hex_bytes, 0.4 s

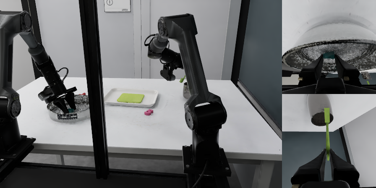R 224 269 1060, 77 39 51, -48 -20 86, 9. L -313 422 914, 44 87 -23, 47 0 88, 36. Camera 442, 0 36 93, 100 1 0

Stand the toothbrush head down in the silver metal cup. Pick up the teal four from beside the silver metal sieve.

7CD80C8AA7E87676E1FFF800800800800800800FFF
